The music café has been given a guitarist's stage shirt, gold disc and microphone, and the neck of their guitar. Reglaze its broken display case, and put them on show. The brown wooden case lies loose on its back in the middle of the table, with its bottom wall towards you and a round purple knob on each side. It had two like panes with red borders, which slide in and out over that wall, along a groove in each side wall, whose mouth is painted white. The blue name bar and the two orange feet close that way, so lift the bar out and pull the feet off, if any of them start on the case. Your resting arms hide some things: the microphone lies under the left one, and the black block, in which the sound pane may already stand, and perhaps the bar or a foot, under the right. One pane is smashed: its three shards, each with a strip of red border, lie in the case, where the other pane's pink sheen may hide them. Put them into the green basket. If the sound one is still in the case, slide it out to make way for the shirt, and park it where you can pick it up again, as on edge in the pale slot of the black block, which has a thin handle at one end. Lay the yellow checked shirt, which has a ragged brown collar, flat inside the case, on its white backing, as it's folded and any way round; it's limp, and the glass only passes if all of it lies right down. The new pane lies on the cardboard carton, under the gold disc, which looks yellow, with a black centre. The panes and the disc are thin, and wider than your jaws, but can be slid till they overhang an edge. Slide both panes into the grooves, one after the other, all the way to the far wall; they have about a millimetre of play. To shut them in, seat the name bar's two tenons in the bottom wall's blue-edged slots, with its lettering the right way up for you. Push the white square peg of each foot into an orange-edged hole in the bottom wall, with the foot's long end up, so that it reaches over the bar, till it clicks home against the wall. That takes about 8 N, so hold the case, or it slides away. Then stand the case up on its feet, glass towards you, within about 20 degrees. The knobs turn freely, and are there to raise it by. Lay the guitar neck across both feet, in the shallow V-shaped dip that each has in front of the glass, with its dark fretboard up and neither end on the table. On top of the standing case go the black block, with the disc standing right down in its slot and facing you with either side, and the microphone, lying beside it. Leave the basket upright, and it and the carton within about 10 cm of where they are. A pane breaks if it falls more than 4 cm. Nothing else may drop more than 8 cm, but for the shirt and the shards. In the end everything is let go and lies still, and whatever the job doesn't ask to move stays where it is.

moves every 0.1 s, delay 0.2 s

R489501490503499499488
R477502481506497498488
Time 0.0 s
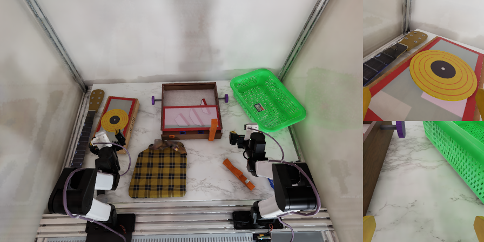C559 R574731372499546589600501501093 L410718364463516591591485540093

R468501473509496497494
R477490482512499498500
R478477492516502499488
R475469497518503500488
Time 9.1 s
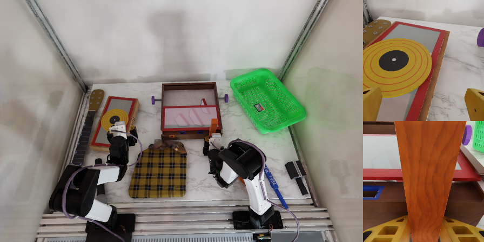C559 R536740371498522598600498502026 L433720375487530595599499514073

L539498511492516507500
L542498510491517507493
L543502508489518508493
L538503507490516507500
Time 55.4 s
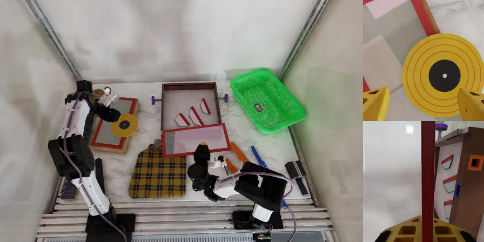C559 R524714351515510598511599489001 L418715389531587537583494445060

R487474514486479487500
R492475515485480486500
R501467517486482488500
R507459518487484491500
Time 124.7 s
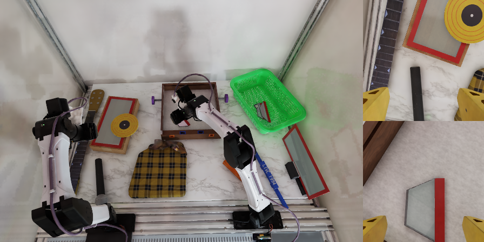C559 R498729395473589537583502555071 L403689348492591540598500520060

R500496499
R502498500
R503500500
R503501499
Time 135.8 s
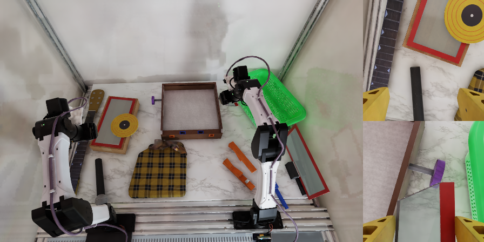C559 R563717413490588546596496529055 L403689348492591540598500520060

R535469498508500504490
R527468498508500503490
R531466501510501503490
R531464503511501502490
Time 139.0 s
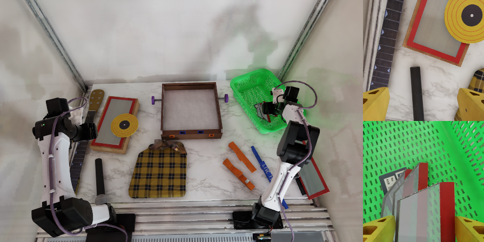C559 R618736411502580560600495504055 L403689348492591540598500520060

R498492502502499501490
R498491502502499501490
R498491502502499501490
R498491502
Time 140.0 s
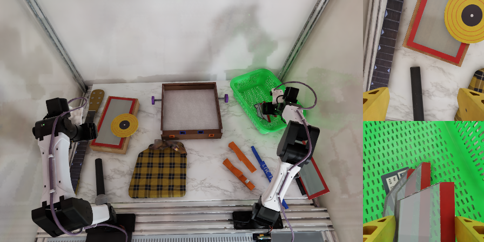C559 R617737411501579561600496505055 L403689348492591540598500520060

R501493501
R501493501
R501493501
R501493501
R501493501
R501493501
R501493501
R501494501
R501497500
hold
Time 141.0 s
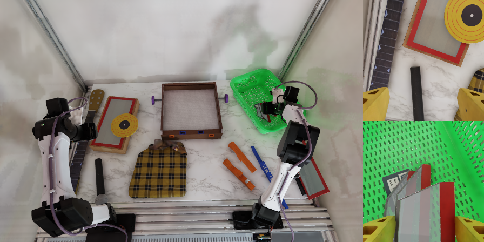C559 R617735411500579562600496505055 L403689348492591540598500520060

R500503499
R500503499
R500503499
R500502499500500500524
R500503499500500500524
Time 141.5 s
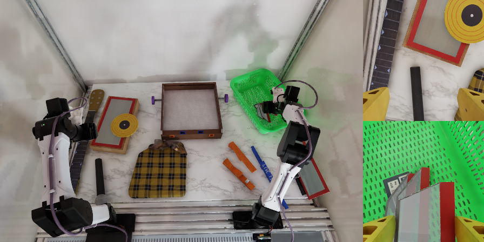C559 R617734412501578562600495505055 L403689348492591540598500520060

R500503499500500501517
R500502499
R500503499
R499503499
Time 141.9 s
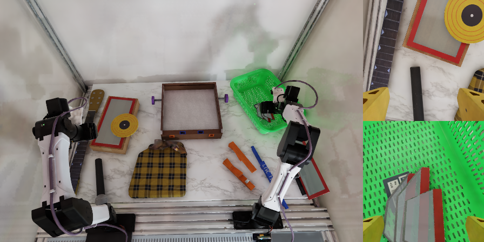C559 R617734412501578562600495505078 L403689348492591540598500520060

R498505497498500501500
R497507494497500501500
R496494491495500502500
R495482488493500503500
R495462489494500502500
R498444493496500501500
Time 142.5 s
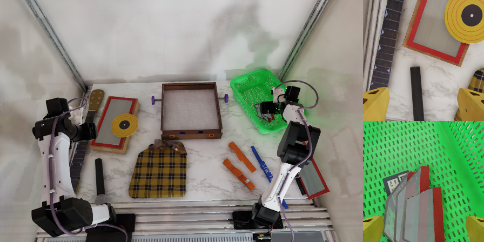C559 R617734410500580560600497505078 L403689348492591540598500520060

R491443495498499500500
R484451495498498499500
R468478490494497500500
R457497489492495500500
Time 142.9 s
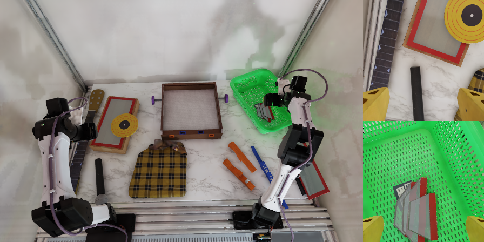C559 R618714411501577563600495504078 L403689348492591540598500520060

R452508490491494499500
R452513487491495499495
R457516482490497498495
R458517479490497498500
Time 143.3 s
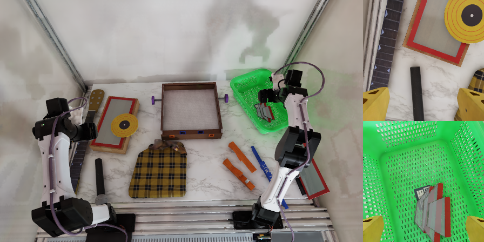C559 R603710411495578562599496514076 L403689348492591540598500520060

R471515483491499498500
R470514482492499498500
R469515481492499498500
R462517477491498497500
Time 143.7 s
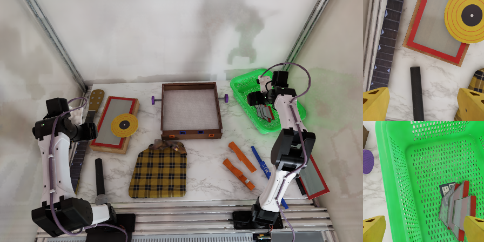C559 R592711408492581558598496519074 L403689348492591540598500520060

R469513483493498498500
R469512482493498497493
R470513479493498497493
R465515475492498497500
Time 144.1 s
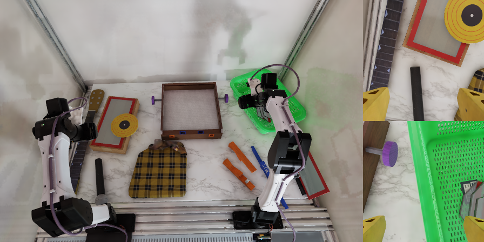C559 R581712404489583555597497524072 L403689348492591540598500520060

R471514479492498497500
R470513480493498497500
R471515478493498496500
R467516473492498496500
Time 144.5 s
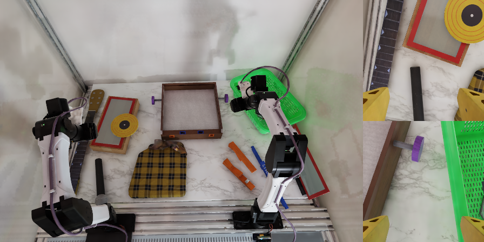C559 R569713400486584552595497530067 L403689348492591540598500520060

R473513478493499496500
R473512478494499496493
R473513476494499496493
R468515473493498496500
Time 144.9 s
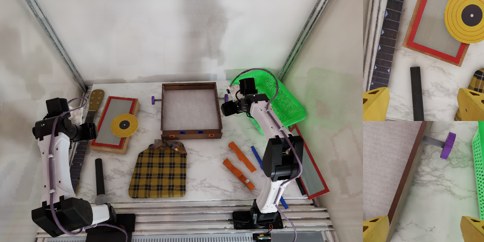C559 R558714396484585550594498535066 L403689348492591540598500520060

R474513478494499496500
R474513478495499496500
R475514477495499496500
R469514474495498496500
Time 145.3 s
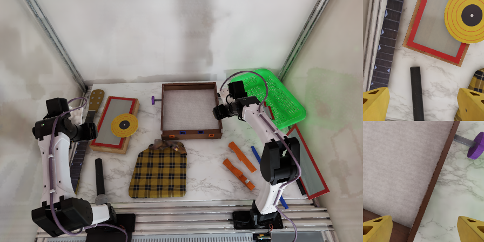C559 R546715390481586547591498540061 L403689348492591540598500520060

R475511480496499496500
R475511480497499496494
R475512481497500496494
R469513479497499496500
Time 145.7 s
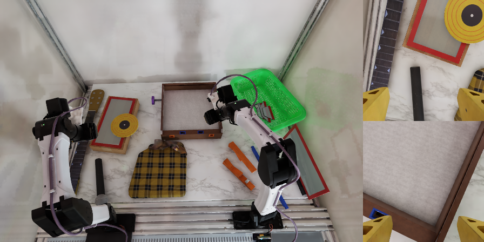C559 R536715385478587544589499545059 L403689348492591540598500520060

R475511483498499496500
R474512483498499497500
R474513484499500497500
R468514483499499497500
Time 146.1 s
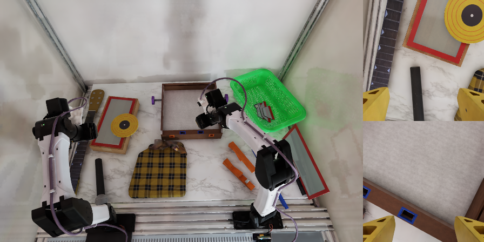C559 R525716379476587542587500550056 L403689348492591540598500520060

R474513486499499496500
R473514488500499497493
R472516491500500497493
R465517490501499497500
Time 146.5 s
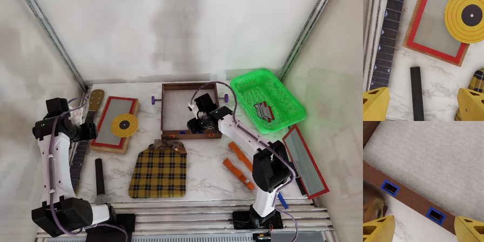C559 R516716374473588540584501554054 L403689348492591540598500520060

R470518493501499497500
R469521494501499497500
R468523495501500496500
R462524494501499496500
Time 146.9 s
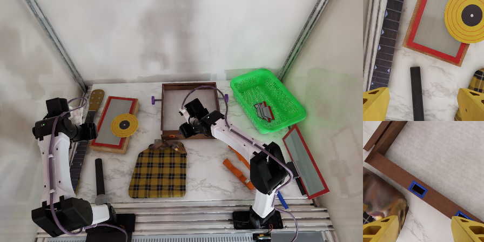C559 R506716369470587539582502558050 L403689348492591540598500520060

R467521496501499497500
R467520496502499498493
R467520495502499498493
R461522493503498498500
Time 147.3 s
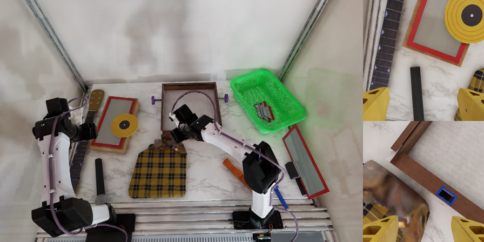C559 R495719364468587537579502562048 L403689348492591540598500520060

R466522494502499497500
R469526494502499497500
R474527496502500497500
R475529497503500497500
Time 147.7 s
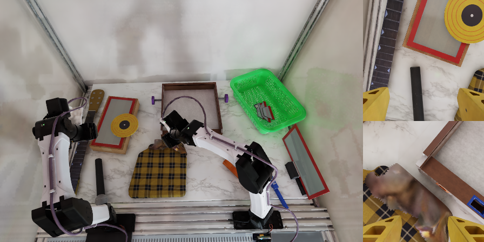C559 R485722359465586536576503565043 L403689348492591540598500520060

R478527497503500497500
R485528500502501497500
R493529504502502496500
R498531505501503495500
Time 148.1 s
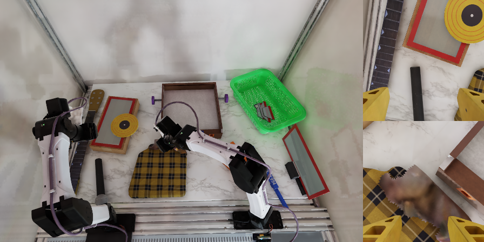C559 R479725356463586535573503568043 L403689348492591540598500520060

R500534503500502495500
R502536502500502494500
R503537500499502494500
R505540499499502493500
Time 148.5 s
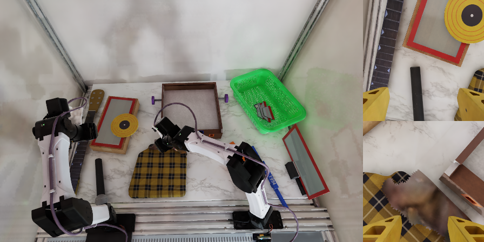C559 R477726357462585537573504568043 L403689348492591540598500520060

R505541499499502493500
R505538499499502493500
R504534499499502493500
R504531500499502493500
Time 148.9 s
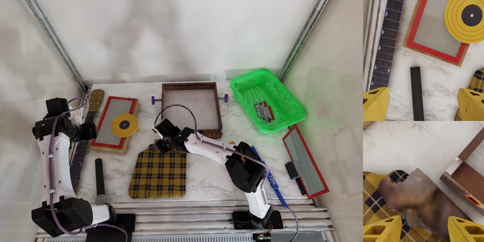C559 R477729357462585536573504568043 L403689348492591540598500520060

R504530499499502493500
R504530499499502493500
R504530500499502493500
R504526499499502494500
R503517498500501496500
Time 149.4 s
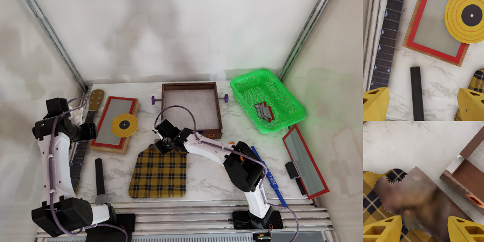C559 R477733357465586536574502567043 L403689348492591540598500520060

R502506499
hold
R499497501
R500498500
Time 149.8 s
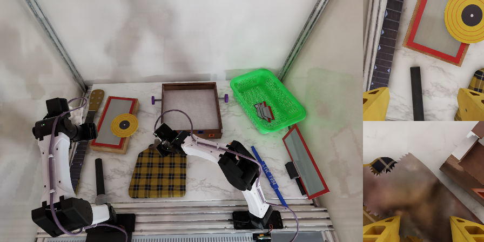C559 R478738356468588536574499567043 L403689348492591540598500520060

hold
hold
hold
R498506501
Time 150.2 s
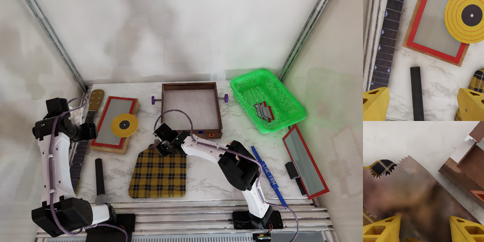C559 R478738357468587537575499567043 L403689348492591540598500520060

R497512502501500502500
R498516501500500501500
R501519499
R500516499
R501514499498500499500
